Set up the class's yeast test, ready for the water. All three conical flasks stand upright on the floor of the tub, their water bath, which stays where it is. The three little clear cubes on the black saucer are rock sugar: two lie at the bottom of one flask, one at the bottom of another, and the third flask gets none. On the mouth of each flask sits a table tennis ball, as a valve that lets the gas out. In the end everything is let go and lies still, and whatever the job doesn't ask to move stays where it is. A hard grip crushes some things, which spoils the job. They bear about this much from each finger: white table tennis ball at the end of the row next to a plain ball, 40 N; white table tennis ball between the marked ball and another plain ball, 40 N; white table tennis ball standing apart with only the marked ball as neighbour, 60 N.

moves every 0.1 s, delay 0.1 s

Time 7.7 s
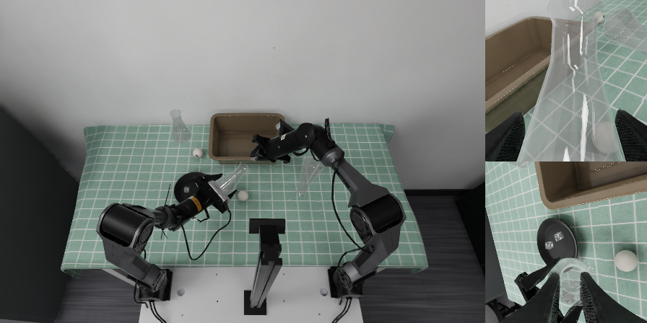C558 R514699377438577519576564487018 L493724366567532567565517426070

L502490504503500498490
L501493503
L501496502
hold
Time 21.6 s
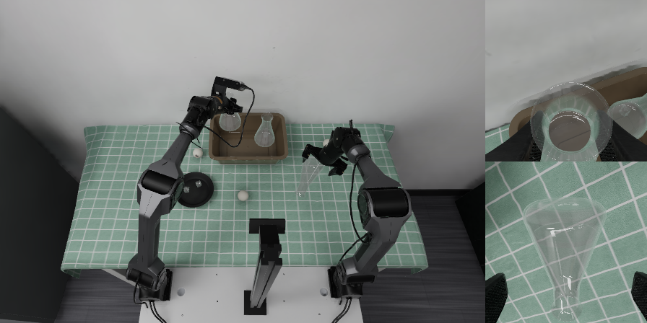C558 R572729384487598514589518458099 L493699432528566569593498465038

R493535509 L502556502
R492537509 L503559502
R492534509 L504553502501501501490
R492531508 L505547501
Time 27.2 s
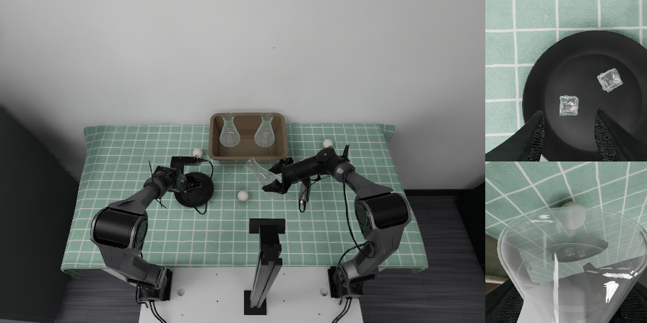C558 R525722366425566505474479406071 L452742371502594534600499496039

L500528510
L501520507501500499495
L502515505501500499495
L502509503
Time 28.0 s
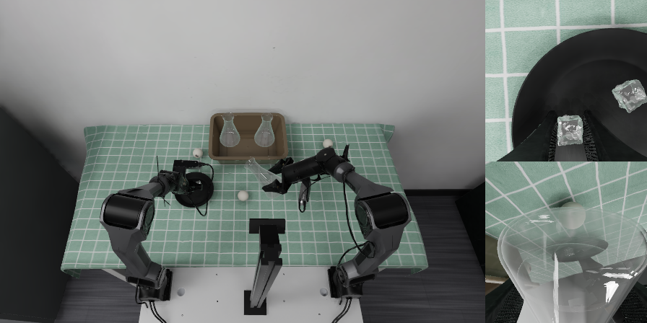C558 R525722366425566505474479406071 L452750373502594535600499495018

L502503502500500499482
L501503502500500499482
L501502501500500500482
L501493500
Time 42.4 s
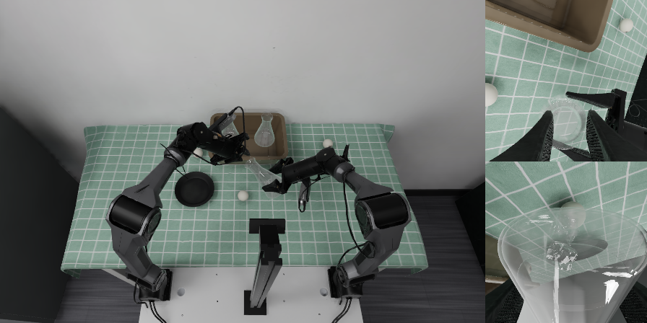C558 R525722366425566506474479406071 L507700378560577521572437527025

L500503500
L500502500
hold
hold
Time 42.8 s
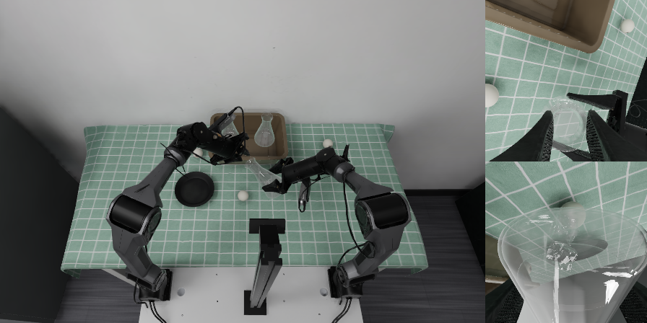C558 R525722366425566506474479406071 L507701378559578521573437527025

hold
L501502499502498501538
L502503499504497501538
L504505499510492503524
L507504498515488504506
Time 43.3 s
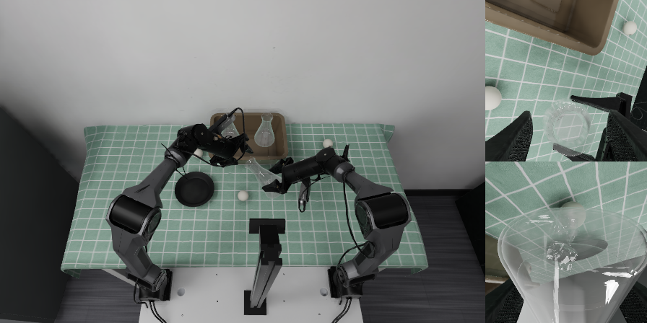C558 R525722366425566506474479406071 L507703378557578524573438527062

L512507496515487503500
L516510495513489502500
L520514493509493500500
L523516491505496499500
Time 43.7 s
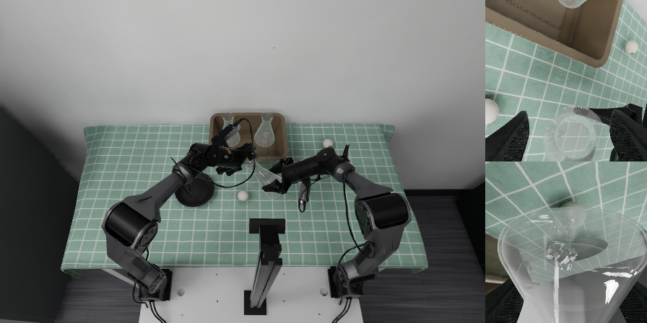C558 R525722366425566506474479406071 L512708375550577541574438527063

L519514492503498499500
L515513495
L508509498
L505504499
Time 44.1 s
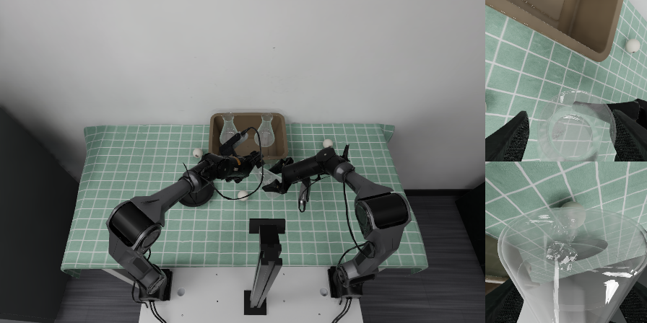C558 R525722366425566506474479406071 L516712373549576542573438527063

L503501500501499499460
L502500500501499499460
L502500500501500499460
L501501499501500499460
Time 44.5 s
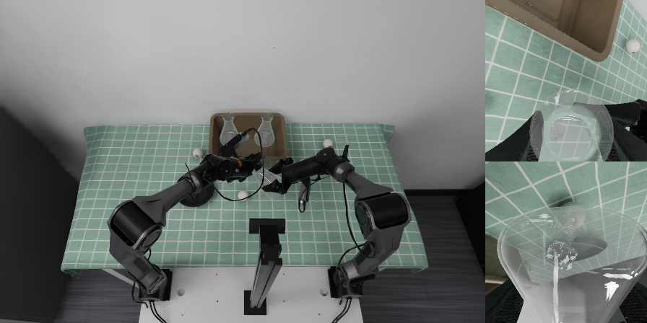C558 R525722366425566505474479406071 L517712373549576543573437527040

L501501499501500499460
L501501499500500500460
R500500500499500501530
R500499500499500501530
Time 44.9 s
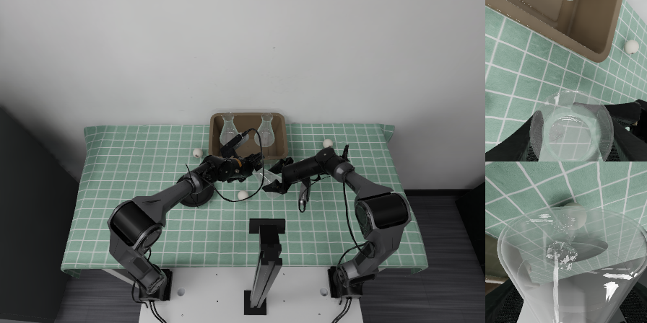C558 R525722366425566505475479405086 L517714373549576543573437527040

R500499499499500501524
R503501500500501499505 L502493502
R510498501 L497482506503499498490
R516494500 L492476509503499498490
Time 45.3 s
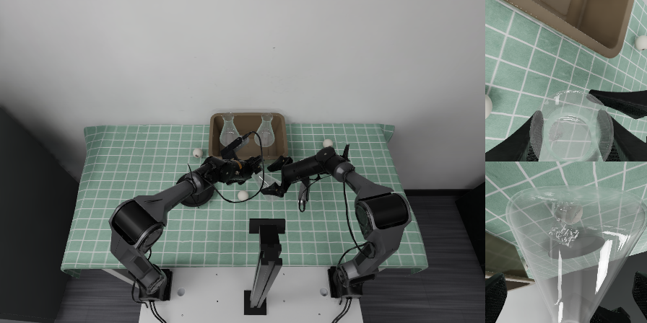C558 R525720366424565506475479405100 L516715372548577541575439527040

R527496506505497494500 L485464518506502500490
R535499511511493490500 L479454527509504502490
R539510521519487484494 L485457538516511507490
R540519528524482480494 L493463544520516512490
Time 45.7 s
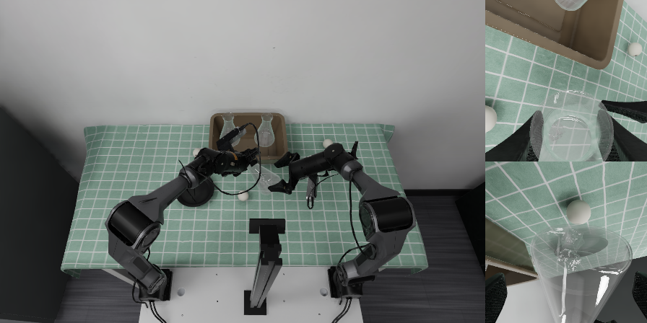C558 R533718369428569508480490403097 L511706379547576545578441519040

R540525532526479477494 L500474548524520517490
R542529536526479476500 L502483551525522521490
R544528538526478475494 L500487552526522524490
R545526539526477474495 L499487552527522524490
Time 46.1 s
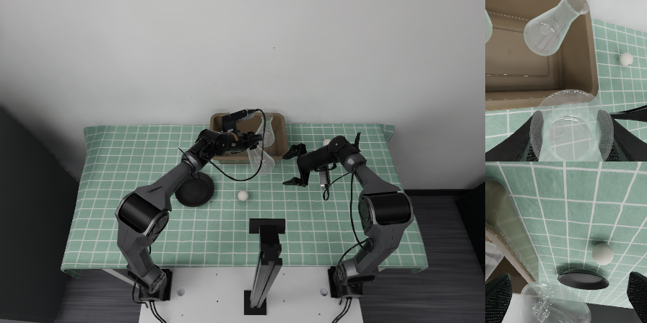C558 R546725380444582514510523403088 L513700397543573553590461480040

R546523539525476474494 L497486550526521524490
R547522539524476473500 L496486548525520524490
R548520539522475473495 L496487538520515519490
R548518538521474472500 L495488528515511514490
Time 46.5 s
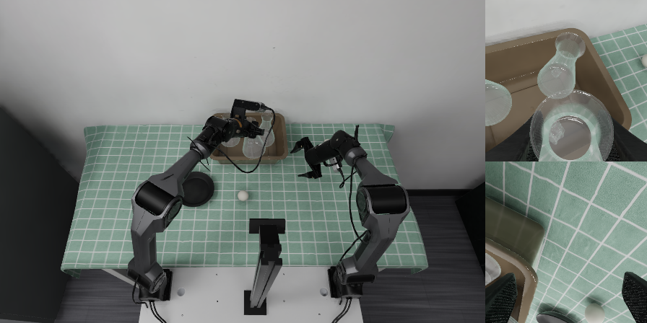C558 R559731391461589523543540419081 L513699410539570560588491454040

R549515538520473472494 L496489516509506508490
R549513537519473472495 L496489509506503503490
R549511537517473471494 L497489506504501501490
R548510537516473470500 L497490505504500500490
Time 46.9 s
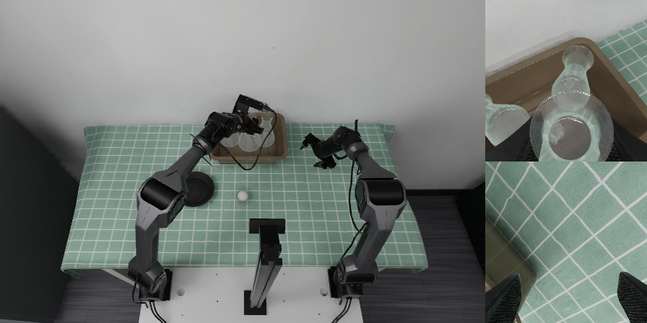C558 R573734402478592531575537445073 L512699412538570561586496450040

R548508537515472470495 L497490505503500500490
R548506536514471470500 L497490505503500500490
R546504535513472470495 L497490505503500499490
R544503533512473471500 L498493503
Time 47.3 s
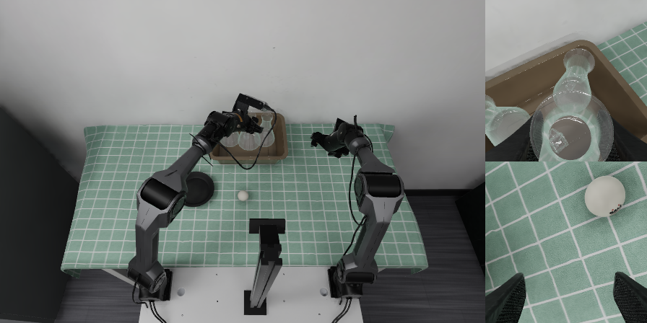C558 R584735411492592538594520472068 L512698413538569562586497450040

R534502526509479476500 L499496501
R527501520507485482500 L500496501
R517501513504491489500 L501496500
R511501510503495494500 L501497500
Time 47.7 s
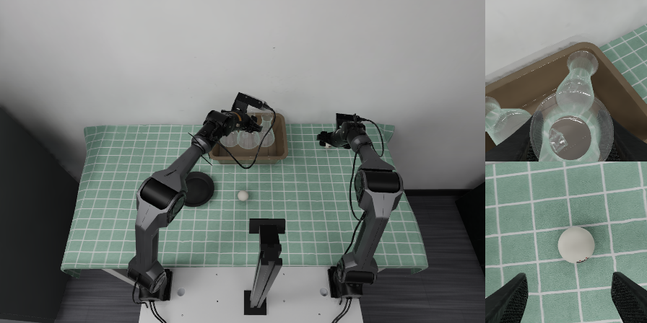C558 R592736417501590544600503492066 L511698414538568562586498450040

R507502507503498496500 L501497500
R506502506502499497500 L500498500
R506502505502499497500
R506502505502499497500
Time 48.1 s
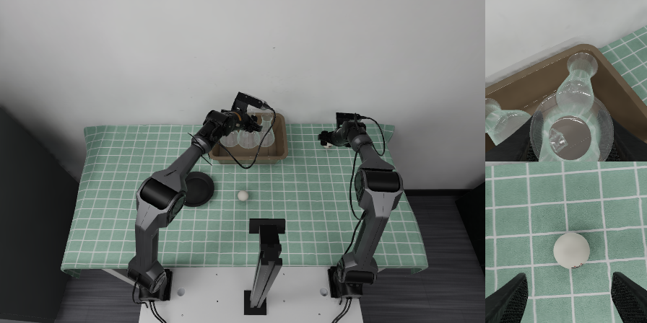C558 R593736418502590544600501493066 L511697414538568563586498450040

R505502504502500498500
R504501503
R502501501
hold
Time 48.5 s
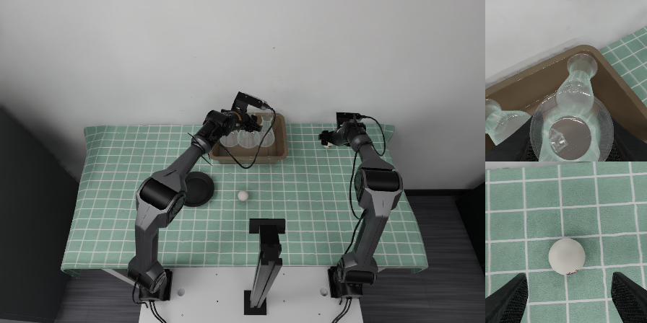C558 R594736419503589546600500494066 L511697414538568563586498449040

hold
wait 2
R500504501 L501507500500500500504
R500508503 L501513500
R499515507500500500494 L501529501
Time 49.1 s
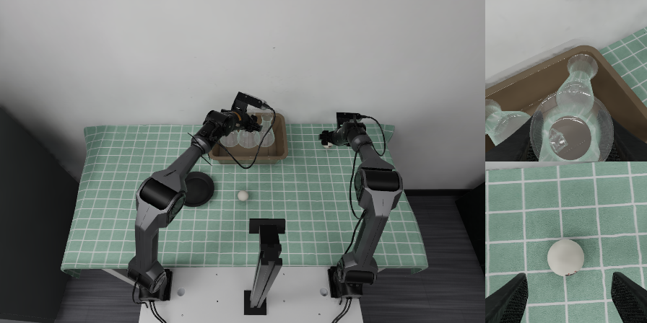C558 R594737419503589546600500494066 L511698414539567563586498450040

R499519510500500500494 L502543502500500501500
R499520513501500500495 L503552502
R498519516 L504557503
R498516516 L503552502
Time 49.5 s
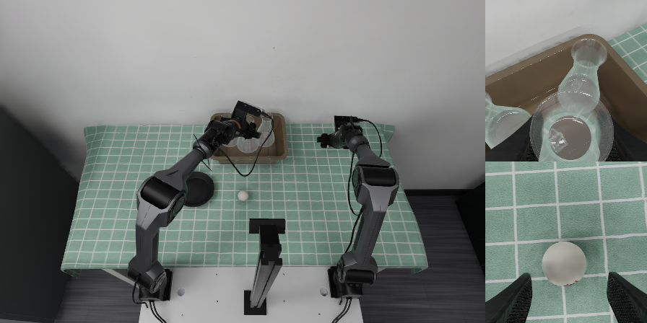C558 R594745422504589545600500493059 L511711415538566564587499450040

R498513514 L503545501500500501500
R497509511501499500495 L503532500
R497505509501499500495 L503523499
R497501507 L504515498
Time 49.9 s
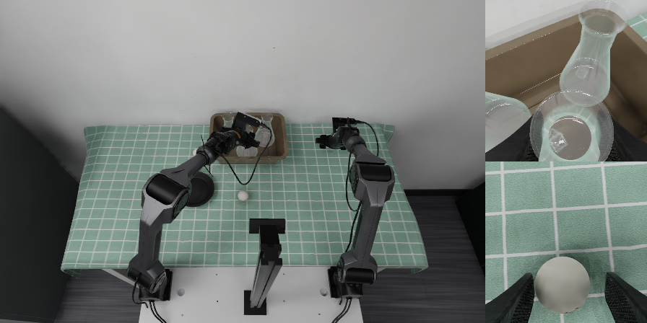C558 R595751425504590544600499493054 L510722416537566565587499451040

R496498505 L504510497
R496496504502499500494 L504509497499501501529
R496496504502499500494 L504509497498501501529
R496496504501499500488 L503510496497501502519
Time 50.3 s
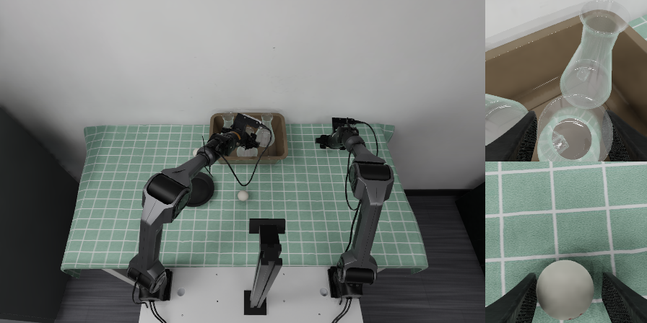C558 R595751425504589545600500493049 L511721417538564567587499451066

R496497503501499500488 L502513494496501502500
R497497502501499500491 L502514494496501502500
R498499501500500500495 L501513495496501503500
R498499500 L499512496497501502500
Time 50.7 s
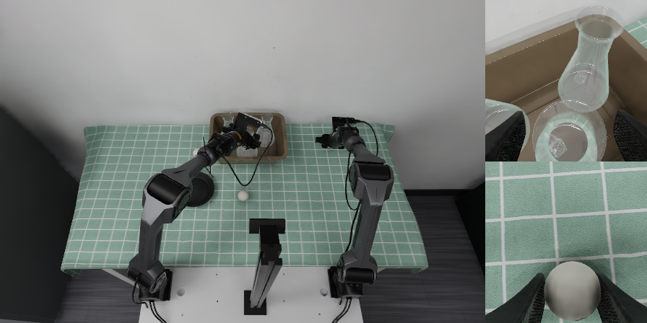C558 R595750426504589546600499493039 L512722416538565565587499450069

R498499500 L499509497
R499491498500500500506 L496499494
R500483495 L493491490
R497464490 L484477481499500501507
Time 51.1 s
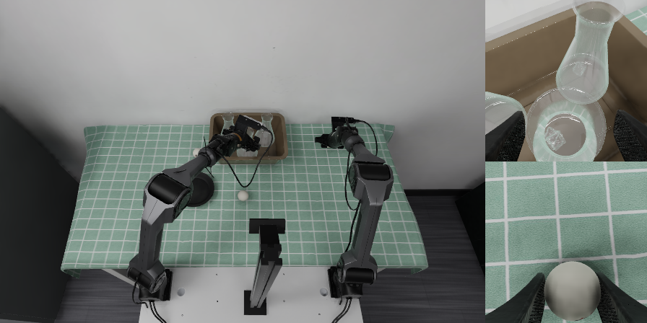C558 R594747425503589546600499493039 L511723413537568564586500450070

R494447486501499500500 L476463474499500501507
R481442489503496500500 L461466479498501505505
R469445493504493500500 L449477488497502508500
R450455500507489500500 L436494498496505511500
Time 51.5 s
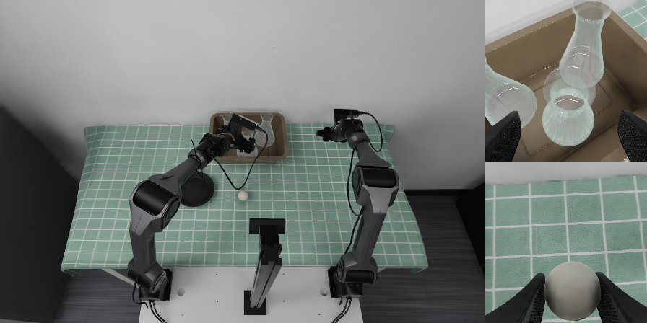C558 R590731424502587550600499497039 L502713407536570562585503448076

R437462504509486500500 L430506503494508511500
R430467504510485501500 L432515505494512510500
R427467504512484501500 L436520504493514507500
R427465502513485502500 L442533502493517504494
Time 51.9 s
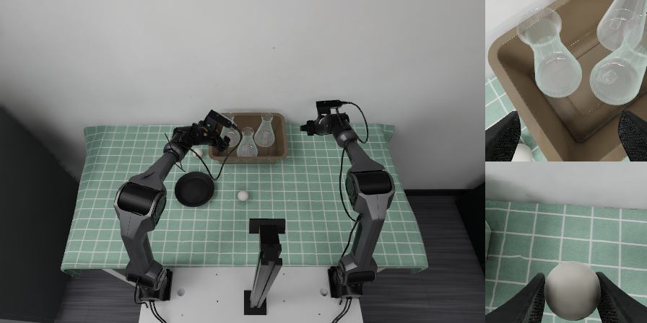C558 R567721424493582557599500513039 L479716409533578554579509439076

R427463500514485503500 L445546500491518501494
R431463496513485503500 L449549499493519497491
R434463493512486504500 L452549497494519494494
R450470493510490503500 L464535497498515493495
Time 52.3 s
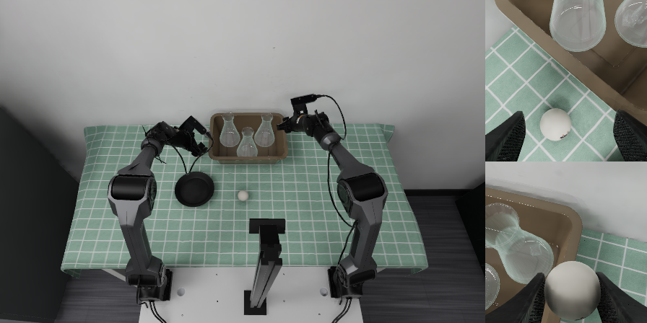C558 R543711423480574564595500531039 L460732409543582539565502424066

R464477494508493503500 L476522498500511493500
R482485497505496502500 L489507500501506495500
R495490500503499501500 L497499500501503497500
R500493501 L500496501
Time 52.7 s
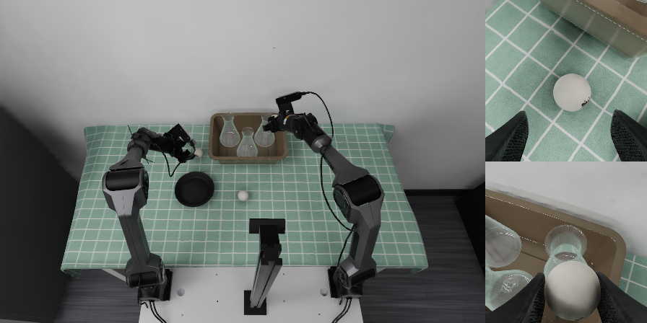C558 R534707421474570566593499537039 L453739409550580534558499419064

R501493501 L501496501
R501493501 L502496501
R501494501 L502496501
R501495501 L501497501
R500496501 L500498501
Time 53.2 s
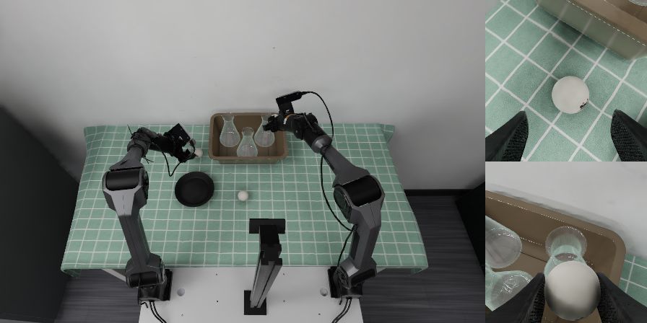C558 R534706421474569567593499537039 L454738409551579534558498419064

R500498501
hold
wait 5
R498501505 L503504501
R495503510 L505508503
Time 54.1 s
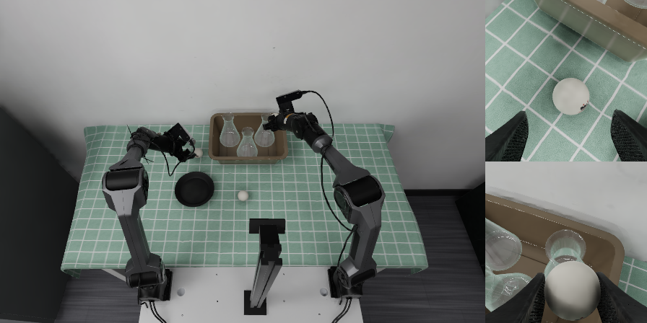C558 R534705422473568568593499537039 L454738409551579534558498419064

R489508522 L511518507500500500494
R484516530 L516526512501500500494
R486524527497499499500 L519527513501500500494
R488528519497499499500 L518525513
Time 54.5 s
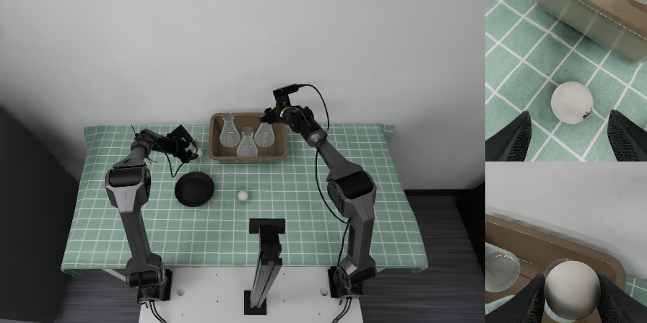C558 R530706432473566570593499537039 L458746412552579533558497418057

R493528509497499499500 L513517510501499501495
R495524503497499499500 L509512508
R497516500 L505506505
R497511499 L503503504
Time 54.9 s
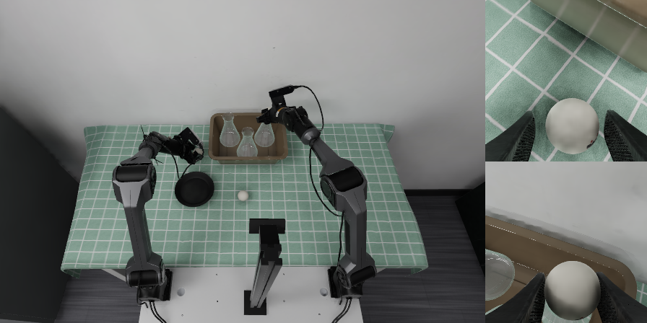C558 R529711434473567569593499537039 L461750413551579534558497419053

R498510498498499500526 L502501503501500501494
R498510498498499499526 L502501502501500501494
R498511498498499499514 L502501501501500501488
R498511498 L502501501501500501488
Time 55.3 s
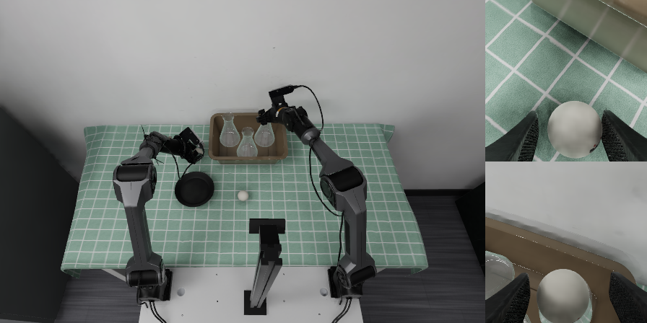C558 R529711434473567569593499537064 L461750414551579534558497419044

R498509497 L502501500500500500490
R499507498 L502501500500500500495
R499504499 L501501500500500500495
L500501499500500500495
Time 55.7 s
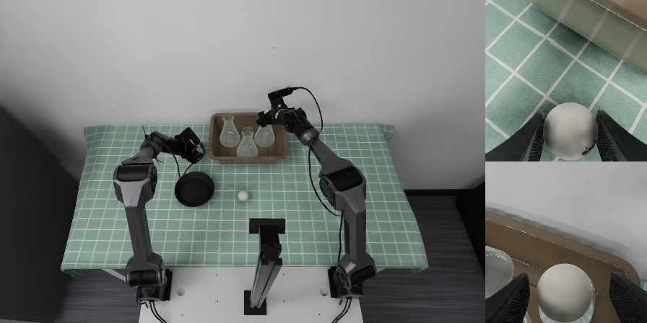C558 R529713434473568568593499538064 L461750414551579535558498419039

R501494497 L498493498500500500505
R502488493 L496485496
R504476484499500500505 L493466493499499500500
R505464476499499500505 L491449490498499501500
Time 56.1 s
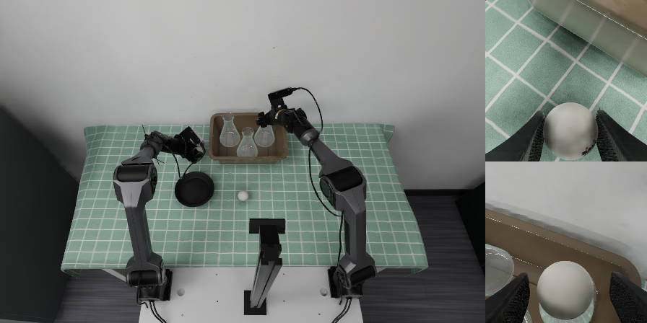C558 R529712432473569568593499538066 L461746414551578535558499419039

R497471466497497499500 L494447491497494503500
R489482459496495499500 L497451496496490505500
R477507450493492497500 L506463502496484506500
R470524445491490496500 L517472506497481506500
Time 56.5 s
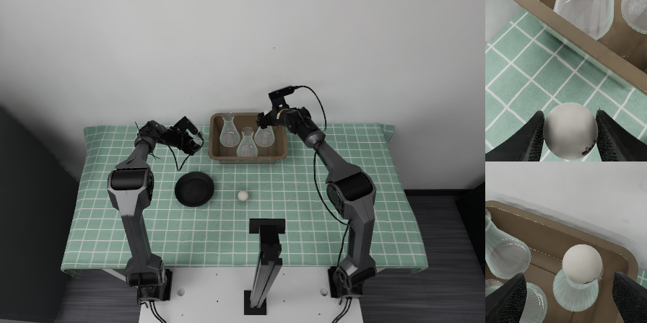C558 R524706418470572563590499544068 L461730413543582537567498426039

R468534440491489495500 L525473511501478504500
R470536439491488495500 L527469516505475502500
R474534437492488496500 L530461519509475498500
R478532437494488495500 L533455519512475495500
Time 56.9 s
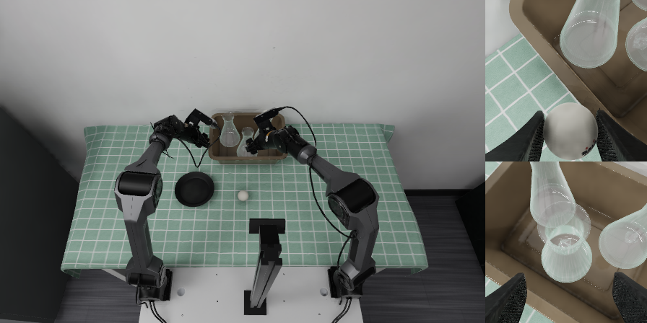C558 R515719399467580550583499555068 L471724416532583546582501442039

R483532435494488495500 L536450517514478492500
R487532434494488495500 L539447514516480489500
R494530436494488495500 L531454511514486490500
R498528438495489495500 L522462508511490491500
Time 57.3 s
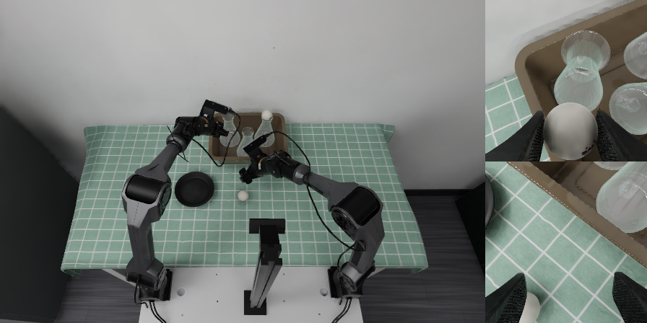C558 R511732373466587536573500568068 L486711420527572563592499462039

R500520453496492496500 L510474506507494495500
R501512467498494497500 L502482505505496497500
R501503485500497499500 L498486504504498499500
R501499495 L497487504504499499500
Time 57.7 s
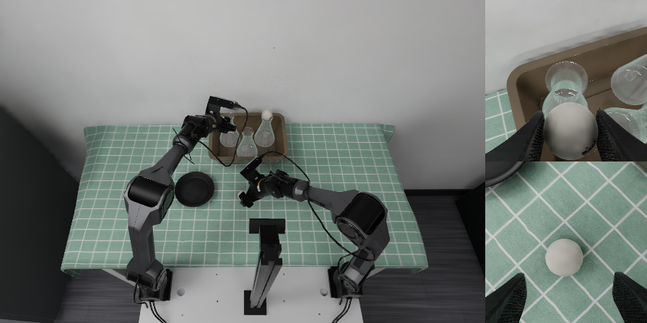C558 R511737362467589531568500573068 L488708420527570566594497465039

R501497500 L498488504504499500500
R501496501 L498488504504499500500
R501496501 L498490503504499500500
R501497501 L498493502
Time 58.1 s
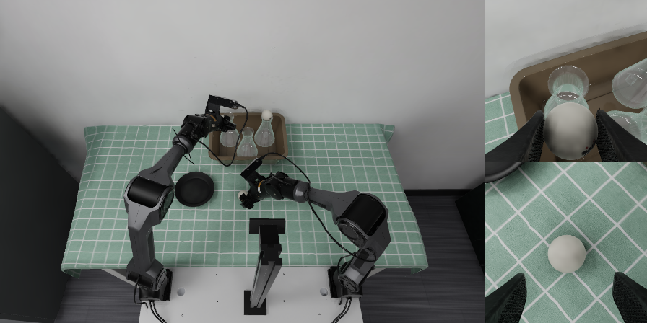C558 R511737362467589531568500573068 L487706421526569568594498466039

R501498501 L499497501
hold
L499502499
L500502499
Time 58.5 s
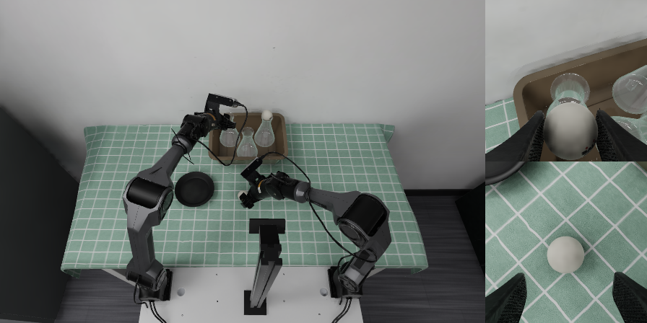C558 R511736362466589532568499573068 L487705422526567569594498466039

L500502499
L500502499
L500502499
L500502499
hold
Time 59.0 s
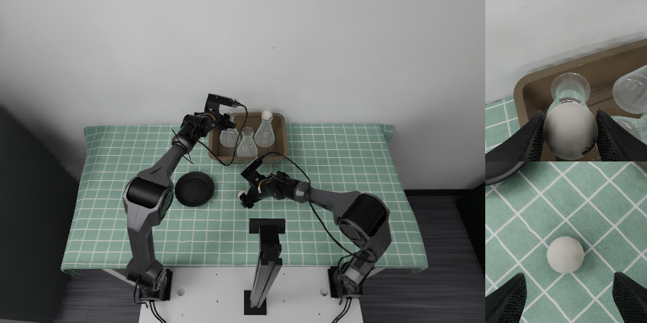C558 R511736362466589532568499573068 L487705422526567569594498466039

hold
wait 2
R499504501500500500495 L503501505
R497508502500500500495 L505502511
R491519506500500500493 L510505523
